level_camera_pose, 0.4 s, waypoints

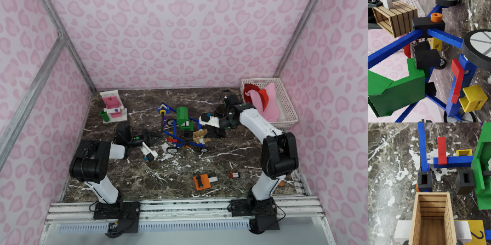R 103 827 491, -74 67 -4, -2 5 100, 37. L -119 872 493, 93 21 31, -20 98 -7, 0. Camera 986, 0 83 55, 100 0 0
R526707373426567496498505600037 L470718373593521531480598493000

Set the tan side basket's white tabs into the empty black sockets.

R516703375405531496496500600000
